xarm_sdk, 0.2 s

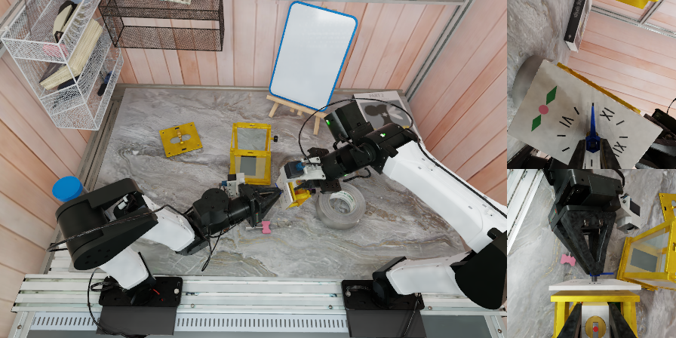R 214 -76 212, 4 62 -78, 94 25 25, 20. L 215 -28 155, 49 -87 -9, 29 7 96, 12. Camera -151 41 839, 54 -2 -84, 1 -100 2
right.set_servo_cartesian([213.5, -76.1, 212.3, 162.4, -34.8, 115.1])
right.set_gripper_position(182)
left.set_servo_cartesian([214.6, -28.5, 155.3, 95.1, 16.4, 30.9])
left.set_gripper_position(108)

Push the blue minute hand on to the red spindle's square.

right.set_servo_cartesian([213.5, -76.0, 212.3, 162.4, -34.7, 115.3])
right.set_gripper_position(0)
left.set_servo_cartesian([215.3, -30.9, 155.0, 95.2, 16.4, 31.4])
left.set_gripper_position(0)
